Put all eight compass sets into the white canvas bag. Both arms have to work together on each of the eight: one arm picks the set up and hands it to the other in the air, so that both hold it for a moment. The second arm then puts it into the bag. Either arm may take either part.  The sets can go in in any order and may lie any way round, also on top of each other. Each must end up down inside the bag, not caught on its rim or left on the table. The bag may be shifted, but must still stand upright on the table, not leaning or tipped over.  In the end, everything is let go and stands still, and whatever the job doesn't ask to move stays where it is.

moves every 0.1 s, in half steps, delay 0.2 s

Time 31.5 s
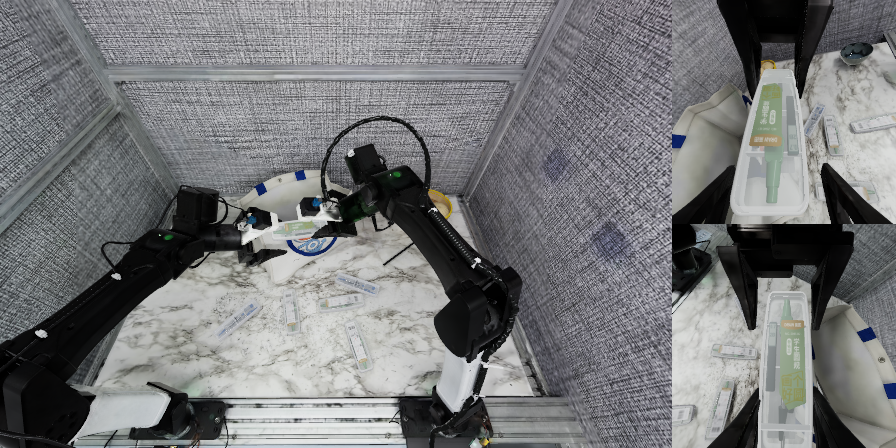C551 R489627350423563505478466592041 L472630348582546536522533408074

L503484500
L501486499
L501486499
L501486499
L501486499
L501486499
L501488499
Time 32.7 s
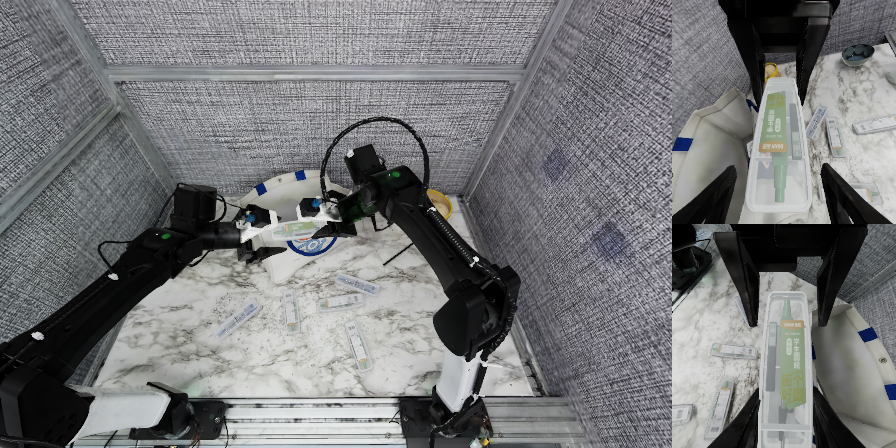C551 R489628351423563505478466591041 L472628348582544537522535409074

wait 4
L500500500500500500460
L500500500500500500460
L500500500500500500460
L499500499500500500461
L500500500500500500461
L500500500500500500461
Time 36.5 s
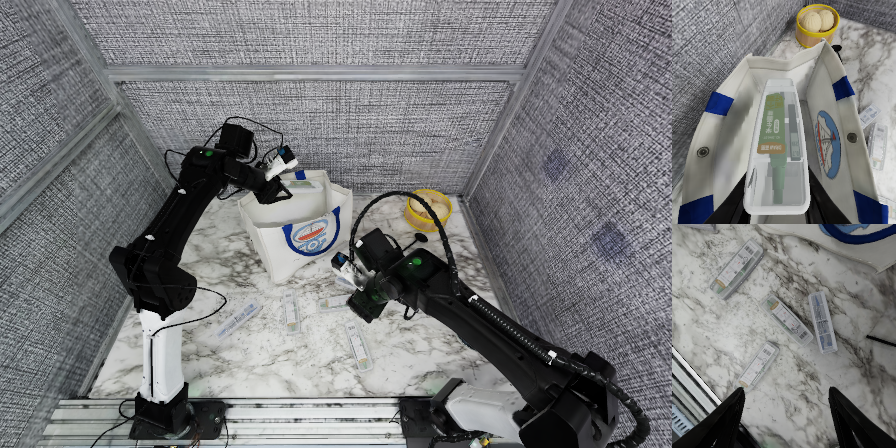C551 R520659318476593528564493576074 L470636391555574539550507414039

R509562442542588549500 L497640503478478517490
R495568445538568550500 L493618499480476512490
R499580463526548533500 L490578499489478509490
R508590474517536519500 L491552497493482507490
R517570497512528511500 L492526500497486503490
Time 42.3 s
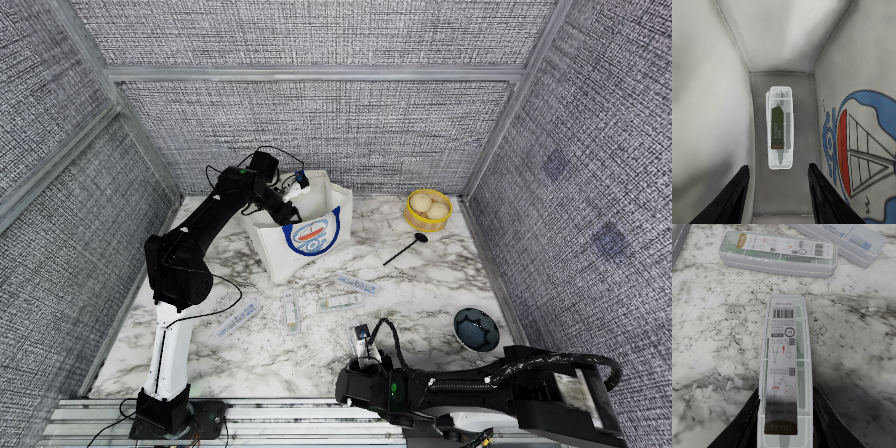C551 R522696297483577562595497530041 L472659392547583529555498417052

R456392505464428482490 L507358487523508458500
R451396531466416478490 L504340484527504451500
R452406556470404479490 L490354449523502450500
R441414562474390484490 L481374421520502450500
R431412567483380498490 L474410394522508460500
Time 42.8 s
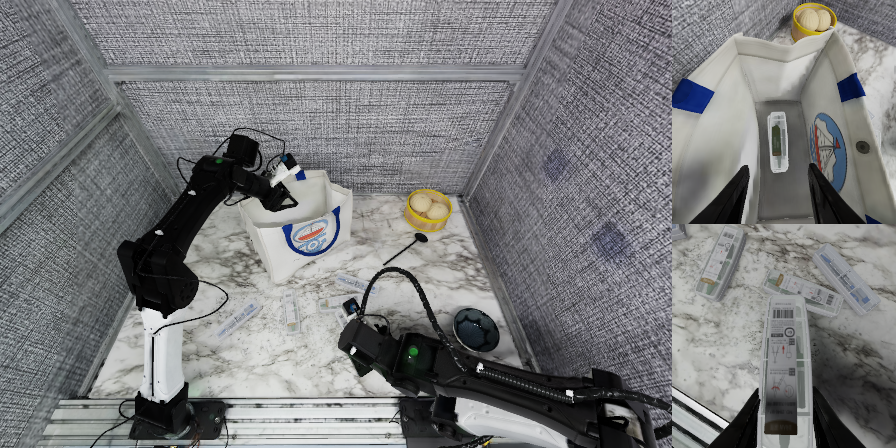C551 R517674303474586545584497554041 L471640390563569535552496415052

R425406567492376511490 L473428386528516468500
R422398570506376525490 L475446385541528481534
R421394574516378535490 L472460382551536493534
R421394574529384542490 L471474389561542506519
R421392577538390547490 L471482395565544513500
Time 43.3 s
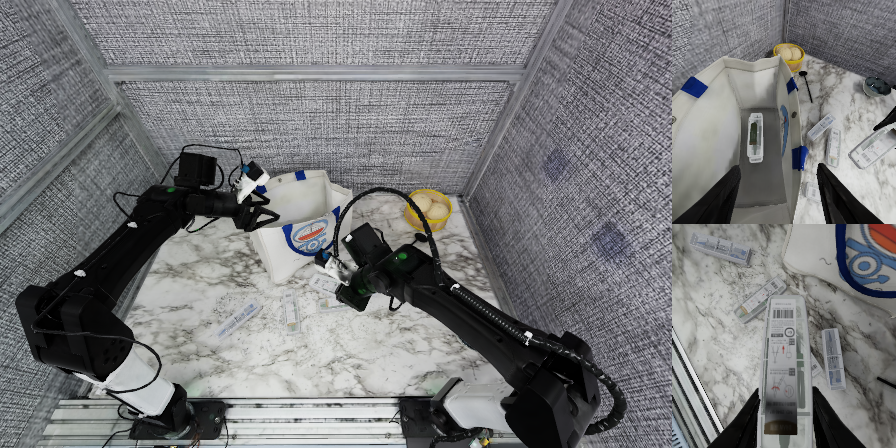C551 R507655326457588521541499591041 L463629367576553538548494412076

R432400568541404547490 L490482415565538516500
R441406562541418547490 L508486431561530514500
R447418544533436537490 L543500469540520510500
R447424529526450531490 L572516503521512507500
R448438503516462524490 L581514522511508505500
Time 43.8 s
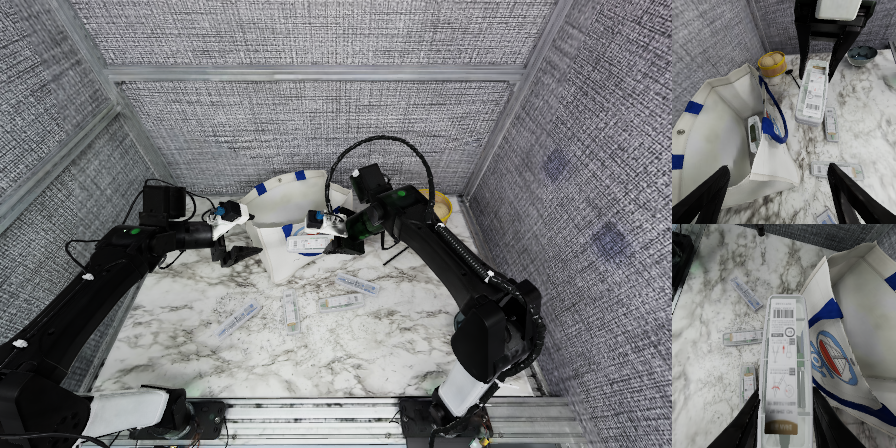C551 R496636348431572512493477597041 L458628347580546539530527408085

R451450481507472518490 L571516527504504504500
R464474471499478513490 L550506523501500501488
R473486474496484510490 L539494518503500500488
R488502486494490506490 L521478509506500497493
R498512496494494503490 L513468501508502497500
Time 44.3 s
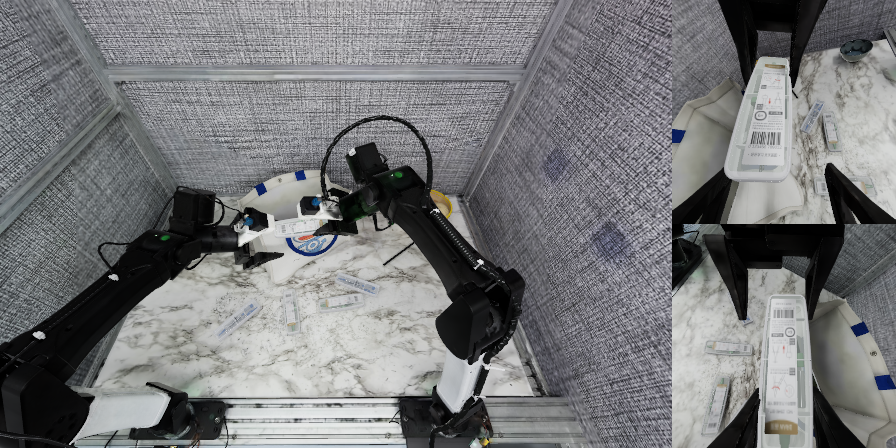C551 R490626352424564509480464591041 L470632348581547536522532408078

R498512496494494503490 L508470500508502497500
R497512494493494504490 L508470500508502497500
R496512493492494503490 L508470500508502497500
R496512493492494503490 L508470500508502497500
R496512493492494503490 L508470500508502497500
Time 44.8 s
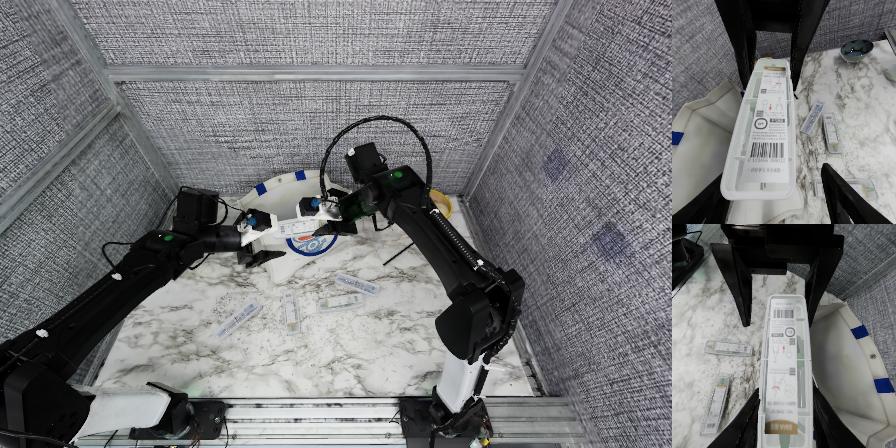C551 R490626352424564509479463590041 L471632348581547536522532408074

R494510494493494504490 L508470500508502497500
R494508494493494504490 L507474501507502498500
R494508494493494504490 L507482501
R494508494493496504490 L504492501
R494508494493496504490
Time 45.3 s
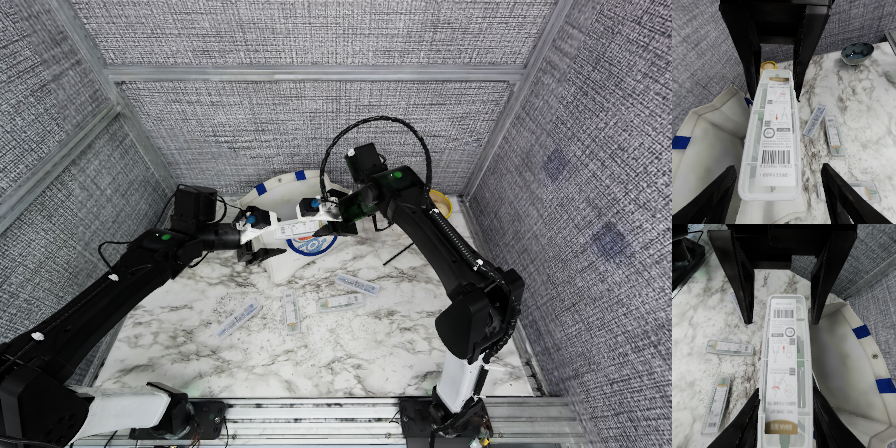C551 R490627351424565509479463591041 L472629348582545537522535409074

R494508494493494504490
R494508494493494504490
R494508494493494504490
R493508496493496504490
R493508496493496504490
R494506494493496504490 L500504500
R494504494494496506490 L500506500
R494504494494496506490 L500506500
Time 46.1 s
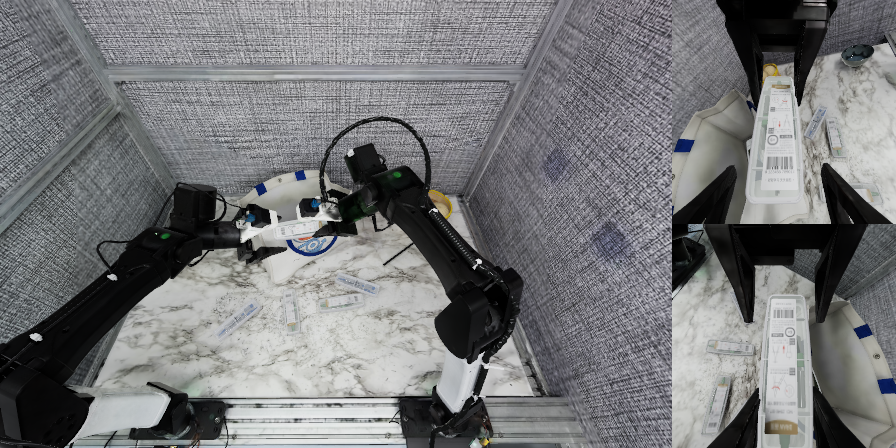C551 R490627351424565508479464591041 L472627348582544537521536409074

R494504494494496506490 L500506500
R494504494494496506490 L500506500
R494504494494496506490 L499504501
R494502494496496504490 L500504500
R494500497497496503490 L500504500
R496500499 L499504501
L497504500
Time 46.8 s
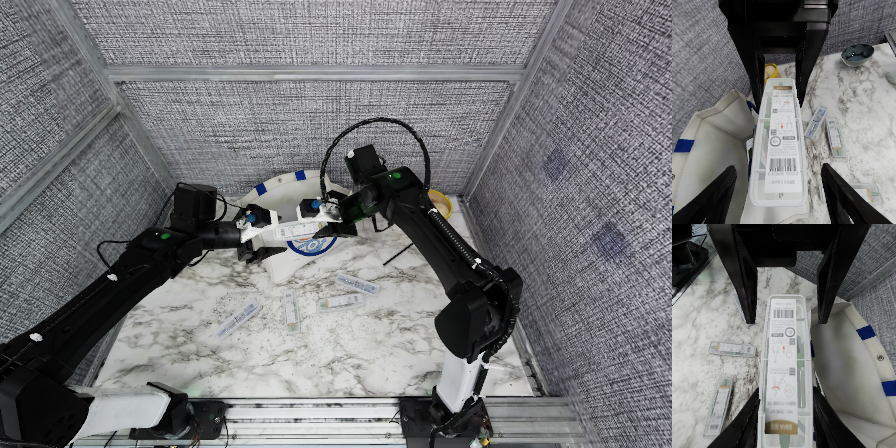C551 R490628351424564506478465591041 L472627348582544537521536409074

R499496499 L499504501
R499494499 L499504501
R499494499 L497504500
R499494499 L499504499
R499494499 L499504501
R499494499 L499504499
R499494499 L497504500499500499460
R499494499 L499504501499500499460
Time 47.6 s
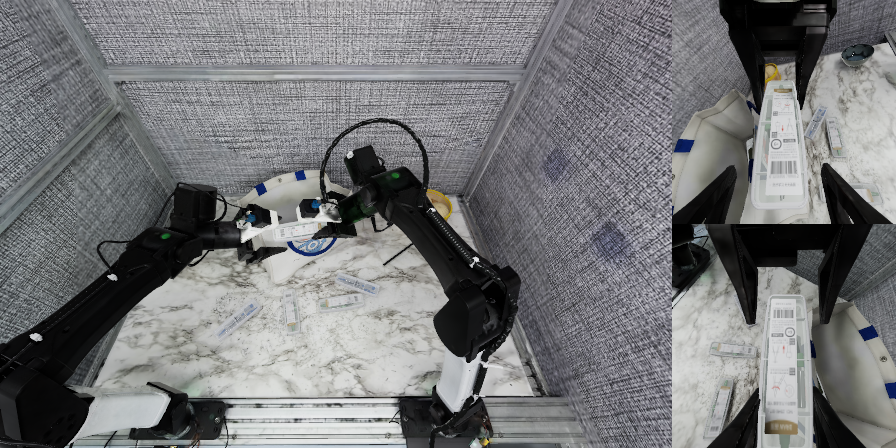C551 R489628351423564505478466591041 L472627348582544537521536409074

R499494499 L499504501499500499460
R499496499 L499504501499500499461
R500496497 L499504501499500499462
R500496497 L499504501500500500462
R499496499 L499504501
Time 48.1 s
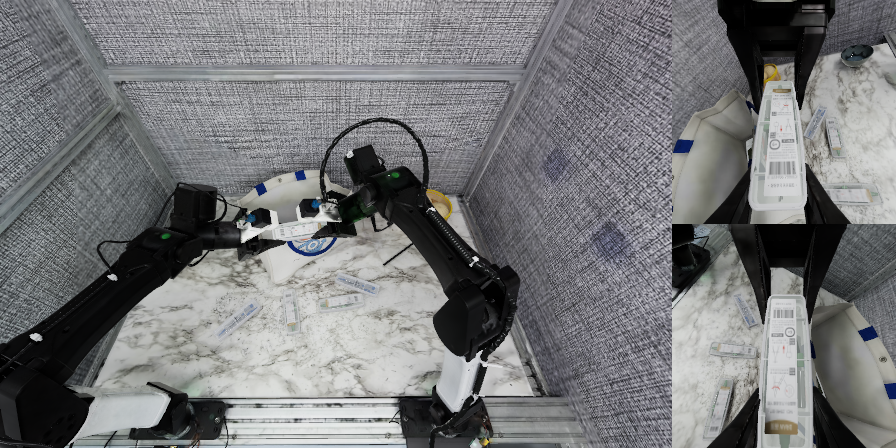C551 R489628351423564505478466591041 L473628348582544536521536409039

R499496499 L499504501
R499496499 L499504501
R499496499 L499504501
R499496499 L499504501
R500496497 L499504501
R500496497501500501526 L499504501
R500496497501500501526 L499504501
R500498497500500500524 L499504501
L499504501
L500504500
L500504500
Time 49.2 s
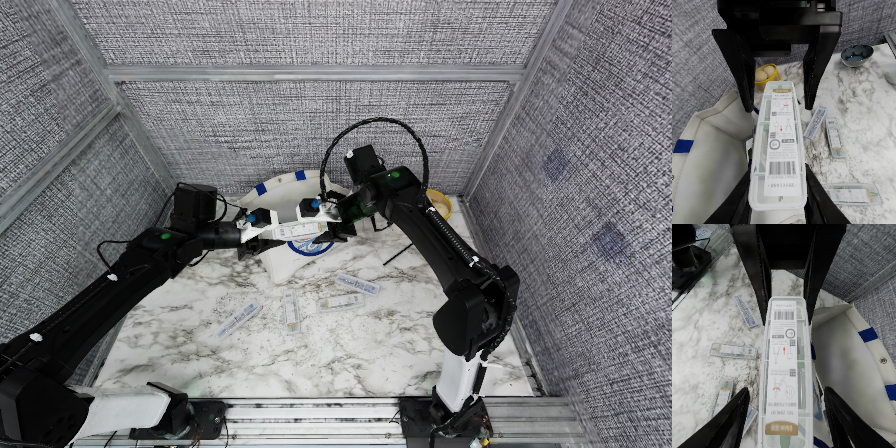C551 R489628351423563505478466591066 L473627348582544536521536409039

L501504499
R528500485497494500508 L481506476493506499490
R554500469493486499508 L459508453487510499490
R604510513488512489505 L419498481477488498490
R640518559485538481500 L391478515473466496490
R604540536472568465500 L418478565456450500490
R556568493458588451500 L457482603443440501490
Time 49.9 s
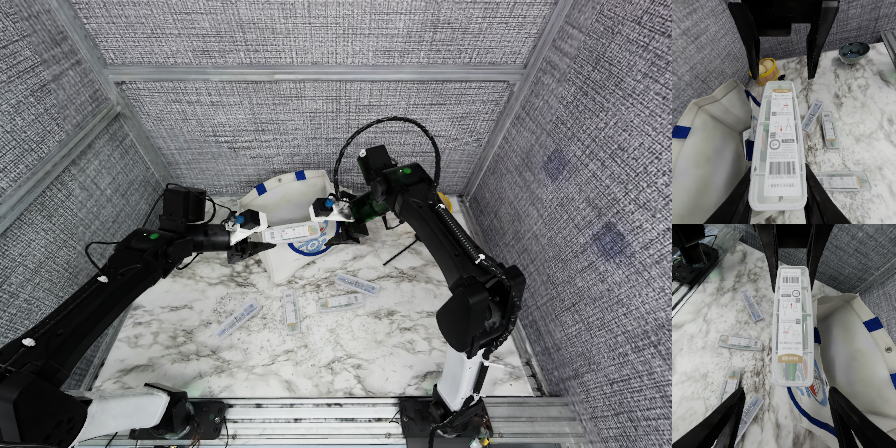C551 R499629352424565504479470593074 L464629347580547537525530408039

R489592451449600452500 L496506620437448511490
R455582443459612456500 L507538614431454523490
R448572456477626467500 L525558613447474535490
R448572467491638475500 L538568611461490543490
R446574473505644491500 L550590601477498539490
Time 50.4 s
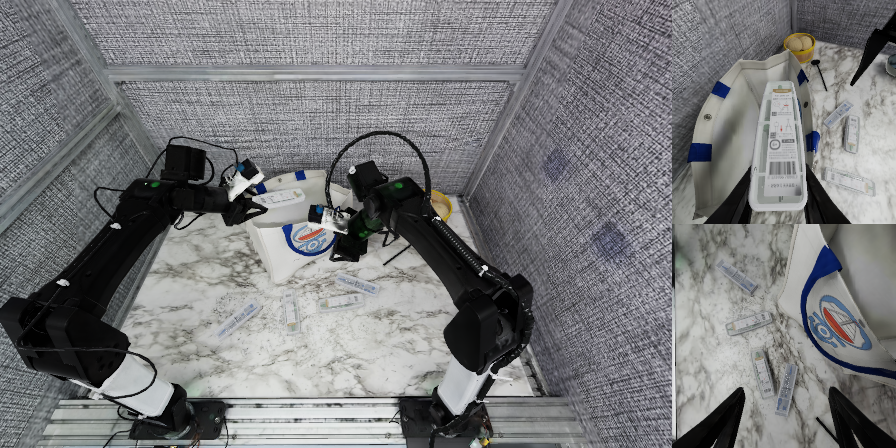C551 R501642345450585513519496598074 L458625372565561545550510414039

R437570476520646505500 L554608588485500536490
R434570470533638521500 L539638546479494527490
R430570466543632533500 L529642525476486519490
R435586460543610536500 L513622495478482512490
R438602457540592536500 L508594491483478506490
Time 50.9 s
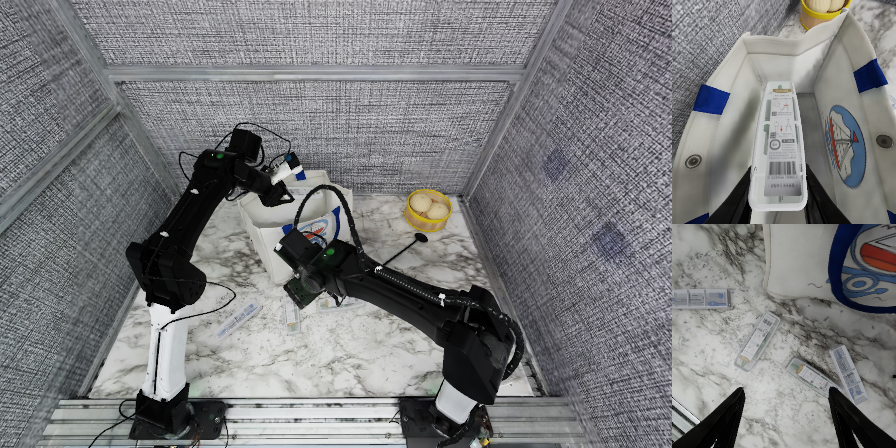C551 R484662328478590537577493564074 L470644393551578537550509414039

R463608475532568525500 L504566490489482503490
R481602488524550518500 L504530490494484500490
R499572507520534511500 L506488500503490497490
R512550517516524507500 L504484496503492500490
R506516517513516507500 L501490496500496500490
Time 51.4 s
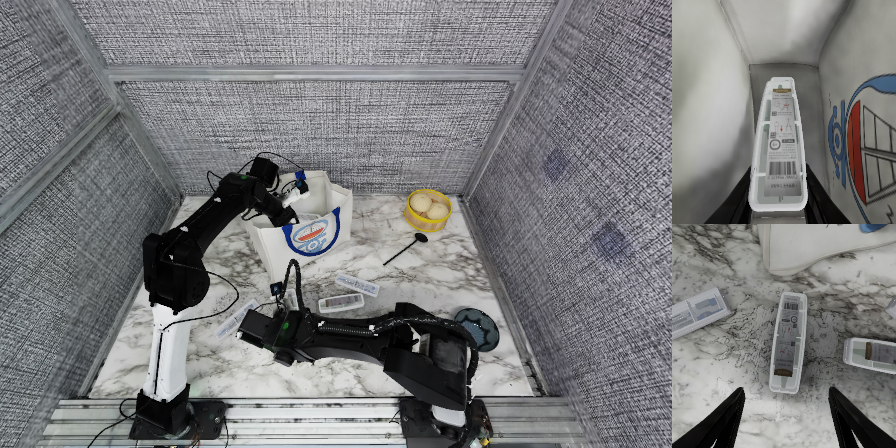C551 R473684315487583554595496530074 L471666391544585529556499417039

R500496517511510508500 L501498496
R503492517511508505500 L500496494
R507494515511506503500 L500496494
R509494514510506501500 L500494492
R510496513510506498500 L500496492
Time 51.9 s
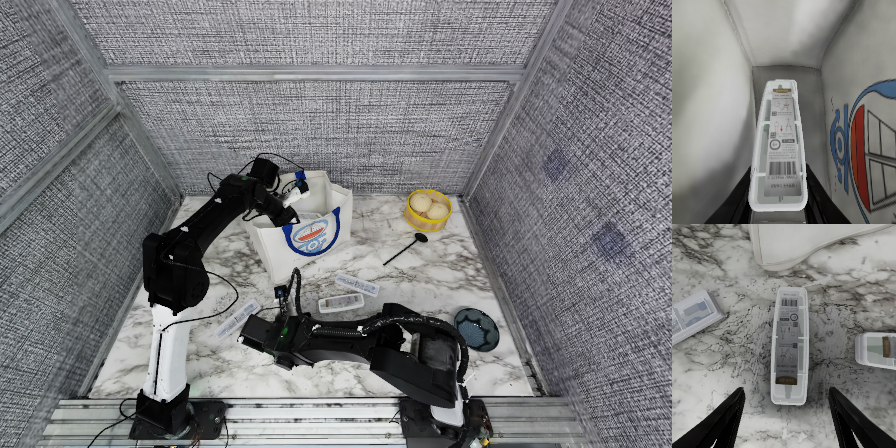C551 R472688316486582555597500524074 L471666391544584531557500418039

R512496511510506498500 L500494492
R512496511510506498500 L500494492
R512496511510506498500 L500494492
R512496511510506498500 L500496492
R512496511510506498500 L500494492
R512496511510506498500 L500494492
R513496512510506498500 L500494492
R512496511510506498500 L500494492
R510498510507504498500 L500496492
R509498508507504498500 L500494492
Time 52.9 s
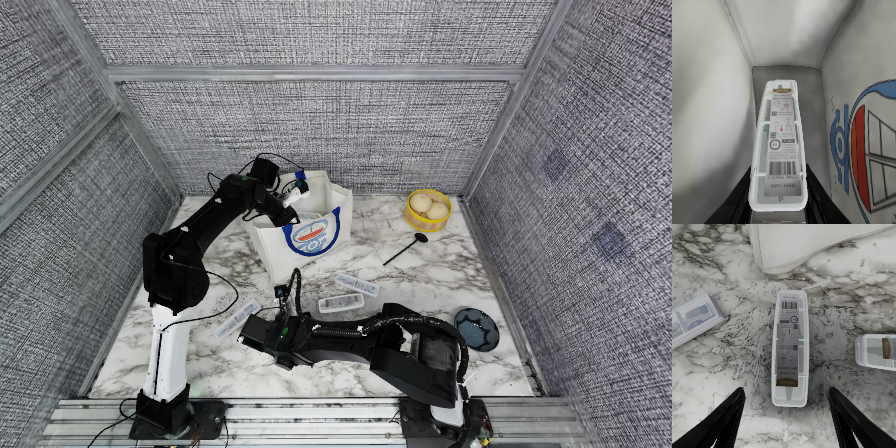C551 R472688316486581556597500524074 L471666391544584531557500418039

R509498508507504498500 L500496492
R510498507507504498500 L500496492
R510498507504504498500 L500496492
R510500507 L500496492
R509500505 L500494492
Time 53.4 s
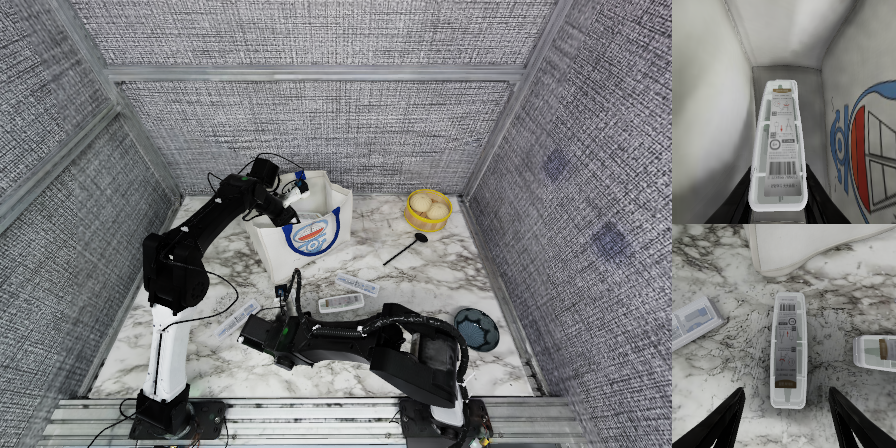C551 R472688316487581557597500523074 L471666391544584531558500418039

R507500504 L498496493
R507500504 L500496492
R507500504 L498494493
R507500504 L498494493
R507500504 L498494493
R507500504 L498494493
R506500503 L498494493
R504500501 L498494493
L498496493
L500496494
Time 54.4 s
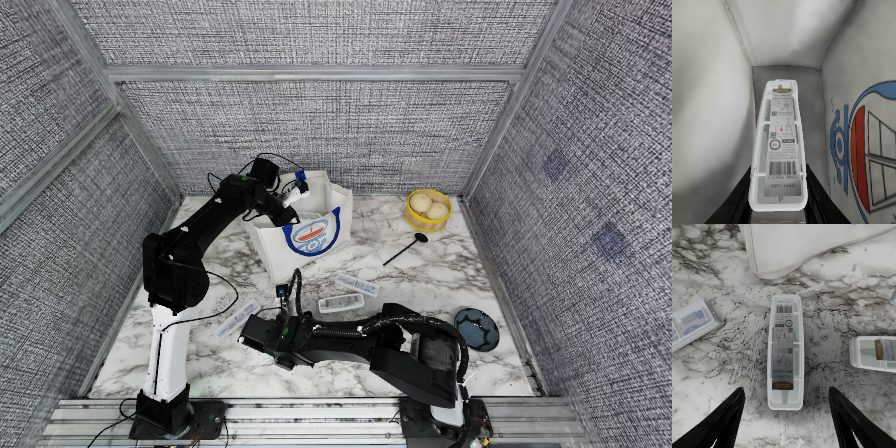C551 R473687317488580559598499522074 L471666391544584531558499419039

L500496497
hold
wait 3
R494512503503498503500 L501498499500502500514
R490528507504496501500 L501498499500502500514
R490538510 L501498501500502500513
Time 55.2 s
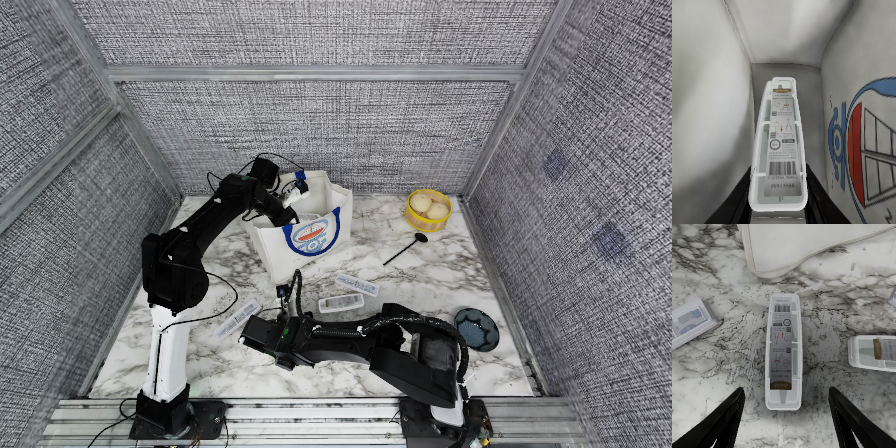C551 R473688317488580559598499522074 L471666390543585530558499419039

R492544511 L503496503
R495550511 L503496506
R497550511500498500500 L503494506
R499550507499498499500 L504494507
R503550503496498496500 L504494507
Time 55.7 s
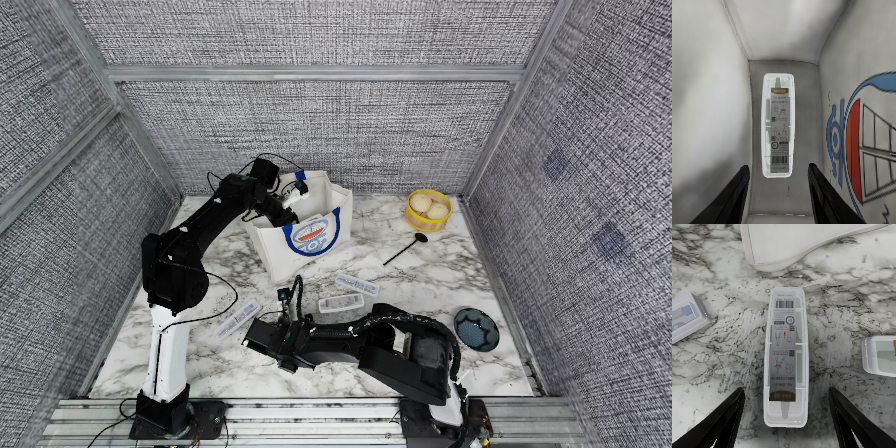C551 R473694318487579560598500522074 L470666389543586529558498419051

R504548496494496494477 L500486497497500497500
R510552490490496490477 L497478486490500499500
R514552488490496490460 L497460489490500496500
R515550487488496489460 L498450496491500492500
R521544487490496485461 L501444501495500487500
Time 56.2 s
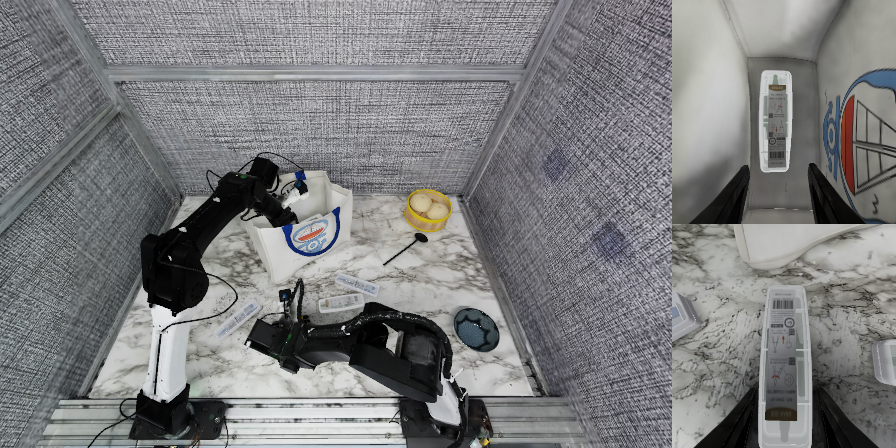C551 R472697320486577562598500521046 L470664388542587527558497419051

R527540487490496482461 L503446503495500485500
R517494488493490485461 L506424506505502474500
R507450490494484486490 L506398514515504467500
R490408487494460492490 L496398499518506461500
R469372487493440502490 L488378483524506454500
